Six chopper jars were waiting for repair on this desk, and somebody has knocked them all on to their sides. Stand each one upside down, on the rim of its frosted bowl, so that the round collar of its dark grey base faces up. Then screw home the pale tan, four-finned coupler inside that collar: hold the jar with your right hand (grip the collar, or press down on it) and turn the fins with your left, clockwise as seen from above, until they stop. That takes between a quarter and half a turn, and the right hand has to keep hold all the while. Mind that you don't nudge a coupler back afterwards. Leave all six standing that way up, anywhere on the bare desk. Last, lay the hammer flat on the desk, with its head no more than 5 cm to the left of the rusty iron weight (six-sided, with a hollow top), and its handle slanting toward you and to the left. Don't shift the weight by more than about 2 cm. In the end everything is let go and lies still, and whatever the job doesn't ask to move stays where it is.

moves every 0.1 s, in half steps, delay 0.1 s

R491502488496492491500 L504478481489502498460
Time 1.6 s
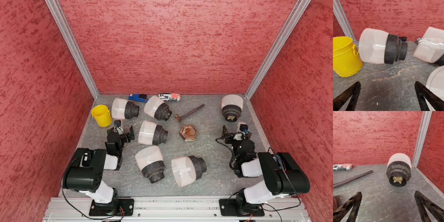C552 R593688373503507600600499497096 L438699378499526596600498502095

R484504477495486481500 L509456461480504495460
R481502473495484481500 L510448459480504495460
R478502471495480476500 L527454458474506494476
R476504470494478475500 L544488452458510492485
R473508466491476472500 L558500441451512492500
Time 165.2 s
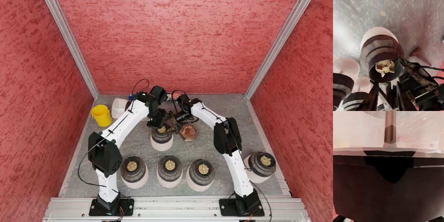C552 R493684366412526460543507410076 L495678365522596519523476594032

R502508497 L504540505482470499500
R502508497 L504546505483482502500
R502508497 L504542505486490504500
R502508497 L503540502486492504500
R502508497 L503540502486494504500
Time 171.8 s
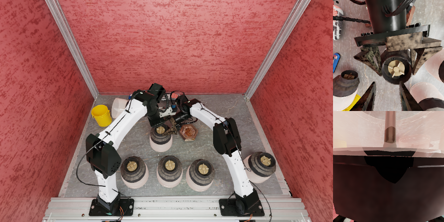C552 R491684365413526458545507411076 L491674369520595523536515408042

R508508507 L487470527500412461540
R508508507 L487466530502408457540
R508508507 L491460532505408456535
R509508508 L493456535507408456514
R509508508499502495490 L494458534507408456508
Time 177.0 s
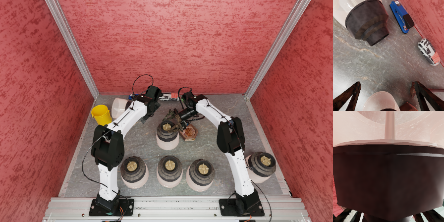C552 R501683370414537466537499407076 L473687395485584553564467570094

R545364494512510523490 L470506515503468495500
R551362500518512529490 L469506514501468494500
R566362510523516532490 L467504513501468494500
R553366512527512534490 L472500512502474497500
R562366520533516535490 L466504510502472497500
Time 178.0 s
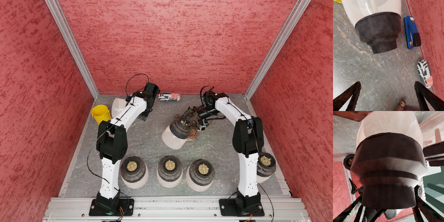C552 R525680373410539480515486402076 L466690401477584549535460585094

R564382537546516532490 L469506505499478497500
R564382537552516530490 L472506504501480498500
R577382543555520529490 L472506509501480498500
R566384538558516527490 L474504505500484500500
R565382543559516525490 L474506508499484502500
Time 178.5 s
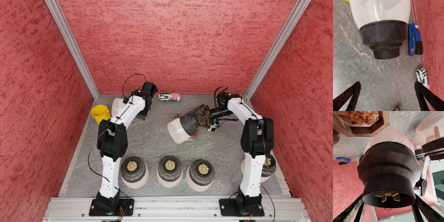C552 R540679378407537492500480402076 L463692403475585547523459588094

R564386544563514523490 L475506506499486502500
R568388542559516523490 L475508506499486502500
R541382529557508526490 L476506502497488501500
R536384526556508528490 L477506503499490502500
R540390530557508526490 L479506504499492502500
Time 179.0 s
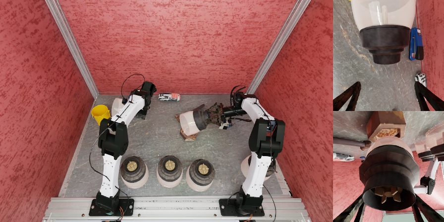C552 R557679384409541508484484403076 L461693405473585545517458589094

R557396538558512524490 L481510505499492502500
R543396534559508523490 L482510503499494502500
R542410536559508518490 L485506503
R539426537557506517490 L489500503
R528428532553504520490 L490500501
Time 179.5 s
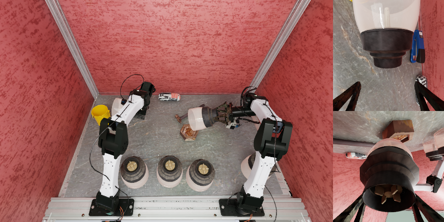C552 R570680389411540520473488405076 L460695405472585544515458590094

R529438531549504519490 L490500501
R526442531548502521490 L490500501
R519440532546500524490 L490500501
R517436531546500524490 L492500502
R498418527549496524490 L495500501
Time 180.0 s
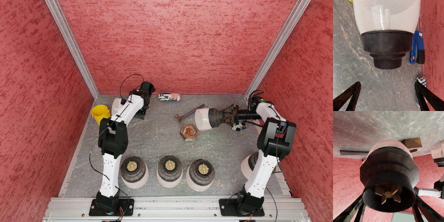C552 R581688392414543529464489407076 L459695405472585544514458590094

R498426527548496521490
R502434529547496518490
R500434528545496517490
R502440529547496516490
R500444528547496511490
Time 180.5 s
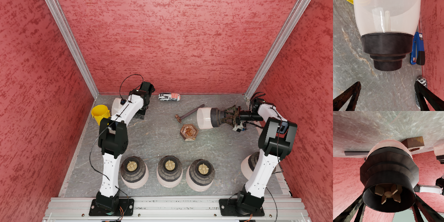C552 R584689393414539531461488409076 L458695405471585544514458590094

R500446528546496508490
R500448528546496508490
R500452528547494507490
R498454527545494506490
R498458527546494504490
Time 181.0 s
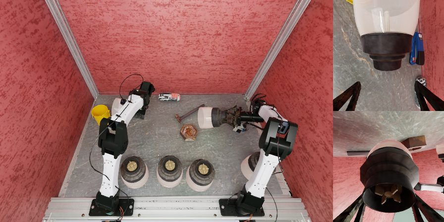C552 R586690393413536533460487409076 L458695406471585544514458590094

R496462527546494501490
R494462526546492501490
R492458525544492500490
R492456525544492500490
R490454524542492499490
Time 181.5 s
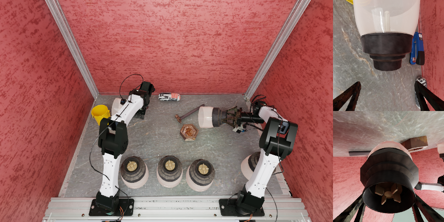C552 R587691394413535535459487410076 L458695405471585544514458590094

R490454524542492499490
R490452522542492499490
R491452520541492501490
R493454517536494502490
R491454511527494504490
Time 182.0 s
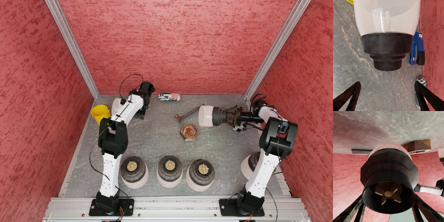C552 R587691395414535536460496408076 L458695405471585544514458590094

R490454506518496508490
R490454501512496512490
R491456499509498512490
R491456499506498513490
R491456499506498513490
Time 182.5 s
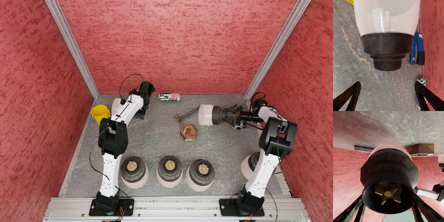C552 R587691397414535538461504408076 L458695405471585544514458590094

R491458499505498512490
R493462500505498512490
R496470500504500509490
R497482501500500507490
R498494499
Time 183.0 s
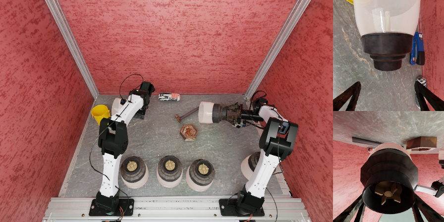C552 R586686397412530538462506408076 L458695405471585544514458590094

hold
R500506500
R500508500
R500508500
R500506500
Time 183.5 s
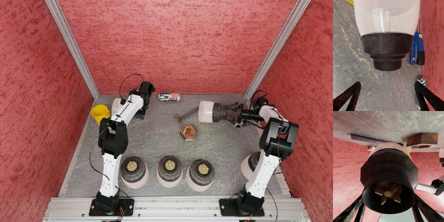C552 R586685397412528538462506408076 L458695405471585544514458590094

R500506500
R500506500
R502506501
R500506500
R502504501500500500521
R502502501501500498521
R502498501499500497516
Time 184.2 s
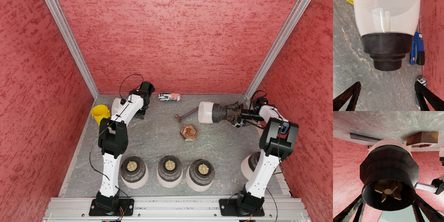C552 R586684397411526538462505408087 L458695405471585544514458590094

R504504498495502493500
R518488492494508490500
R531472486494514490500
R535452476494516490500
R537446468492518491500
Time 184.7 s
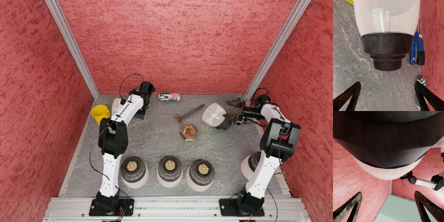C552 R586676396411523540461508408095 L458695405471585544514458590094

R513486450489512491500
R486532436484506491500
R477558429482502492500
R481558433487502490500
R479548444493502489500
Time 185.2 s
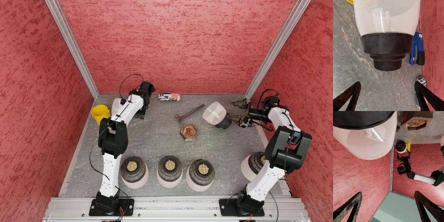C552 R586668385413523543457506410095 L458695405471585544514458590094

R477540447498500487500
R477536456498498487500
R479538465496496486500
R488542477495498488500
R487546479494498487500
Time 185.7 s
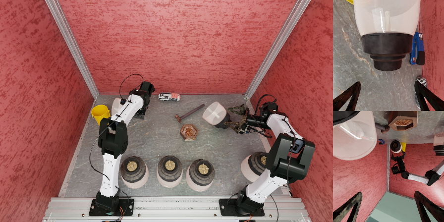C552 R580668376412522541459507409095 L458695405471585544514458590094

R487546479493498489500
R489544480493498489500
R489542482494498487500
R491544483492498486500
R491544483492498486500
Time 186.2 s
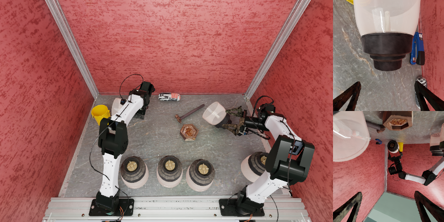C552 R577668373410522539462507408095 L458695405471585544514458590094

R495544485491500488500
R496546484489500487500
R494546483489500487500
R493544484489500487500
R496544486489500487500
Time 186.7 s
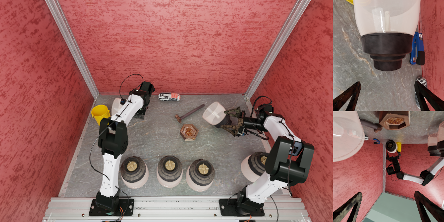C552 R574668371410522537464507407095 L458695405471585544514458590094

R502544489489502487500
R505546491489502487500
R507546492489502487500
R506546494489502487500
R506544494491502488500
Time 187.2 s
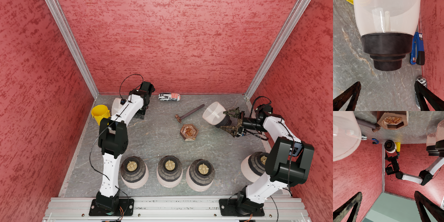C552 R574668370409522536465507407095 L458695405471585544514458590094

R506544494491502488500
R506538497491502488500
R506528501494502490500
R505520503495502493500
R503514502
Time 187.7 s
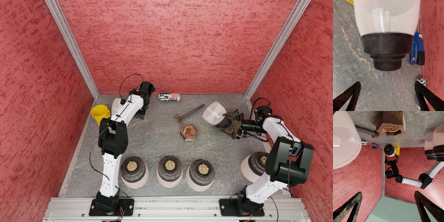C552 R574672369411527536465506407095 L458695405471585544514458590094

R502508504
R501504503
hold
hold
hold
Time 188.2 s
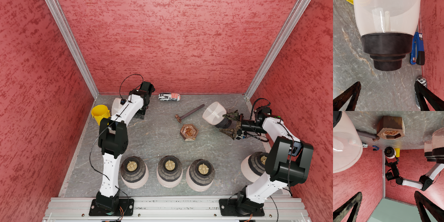C552 R574674369411529536464505407095 L458695405471585544514458590094

hold
R496488502512496495500
R493476505520492489500
R489476507532486481500
R486476513543480474500
R487484511548478473500
R488494509549478471500
R491500508548476470500
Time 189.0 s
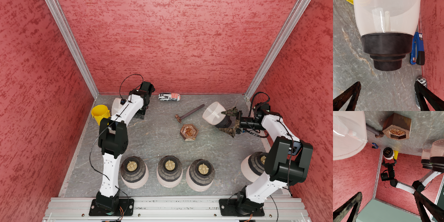C552 R572671371412532534474526407095 L458695405471585544514458590094

R494500510549476468500
R497500512551474467500
R499502509551474467500
R502504508551474467500
R505504507551472467500
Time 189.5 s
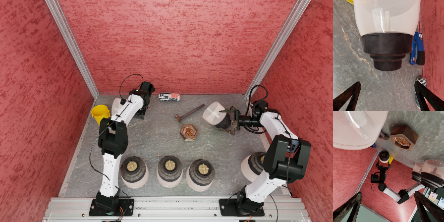C552 R571673372413539531493553415095 L458695405471585544514458590094

R509504508551472467500
R514506508551470467500
R515508506550470466500
R518508506550470466500
R520508505550468466500
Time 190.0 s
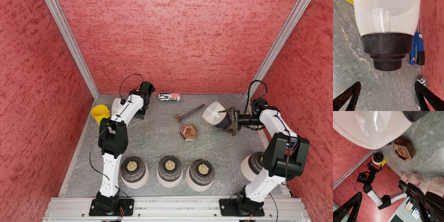C552 R572675373416546529517572433095 L458695405471585544514458590094

R522508506550468466500
R525508508549466468500
R529510505549468468500
R534510506550468469500
R535510504550466469500
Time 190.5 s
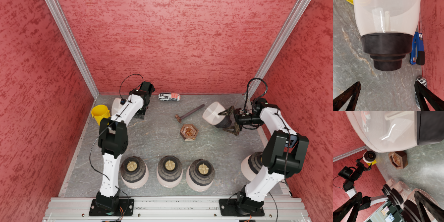C552 R575679374419553526540582459095 L458695405471585544514458590094

R536508505549466468500
R537508508549466468500
R538508506549466468500
R539506504549464468500
R541506505549464468500
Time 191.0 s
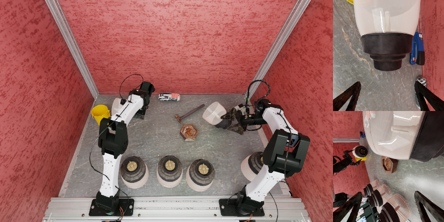C552 R581682374424559527559580489095 L458695405471585544514458590094

R540506507549464468500
R540508507549464468500
R540508507549464468500
R539510509549464468500
R536512509547462467500
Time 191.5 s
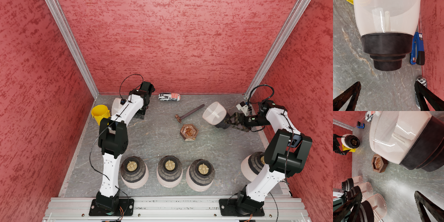C552 R588685374429565528570568521095 L458695405471585544514458590094

R533516510547462467500
R532520509544462468500
R533522510544462468500
R532524512544464468500
R533524515546464469500
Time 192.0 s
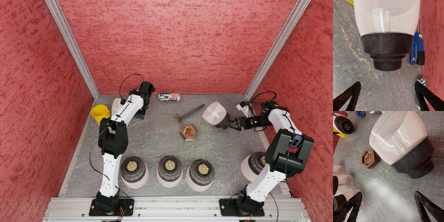C552 R593688374435569531573546550095 L458695405471585544514458590094

R534524517546464469500
R535522523546464469500
R538522527548464470500
R538524527546466469500
R539524528545468471500
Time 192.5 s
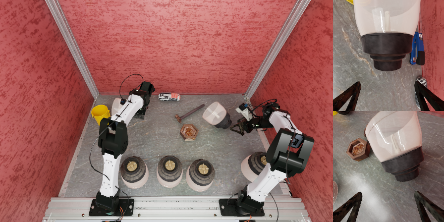C552 R599693377440571536566519573095 L458695405471585544514458590094

R529516522534476478500
R525514524533478480500
R522514522529482482500
R518512517525484485500
R516512516521488487500
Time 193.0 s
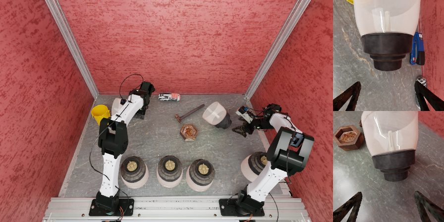C552 R604697381443571541556497583095 L458695405471585544514458590094

R513510517518488489500
R511510518518490489500
R510508515513492494500
R506506513511494493500
R504508514510494494500
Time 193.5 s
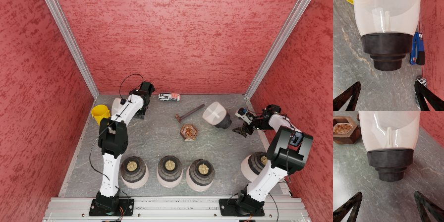C552 R605700383444571544551487585095 L458695405471585544514458590094

R502508513507496495500
R499508509506496497500
R500504504
hold
hold
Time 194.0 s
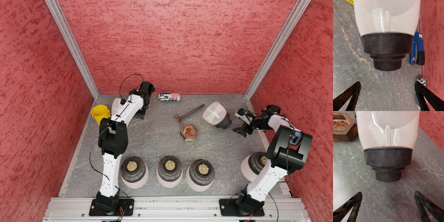C552 R606701384445570546550484585095 L458695405471585544514458590094

hold
hold
hold
hold
R482520515
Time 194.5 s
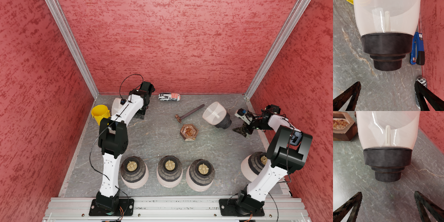C552 R606701385445570546549483585095 L458695405471585544514458590094

R467540529501502503500
R457550538
R460548541499506502500
R474534540502508501500
R485524538503510499500
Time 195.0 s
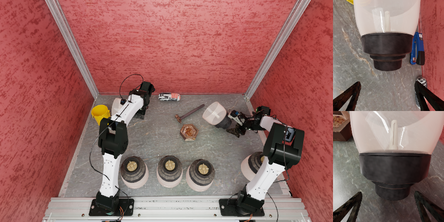C552 R599709388443570544548484586095 L458695405471585544514458590094

R491518532503508499500
R491516527500508500500
R492514521500506500500
R492512518
R494510515
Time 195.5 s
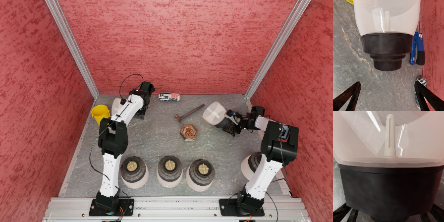C552 R596713393444569546549482585095 L458695405471585544514458590094

R495510513
R497506510
R499504506
R500502504498504499493
R500502504498504499493
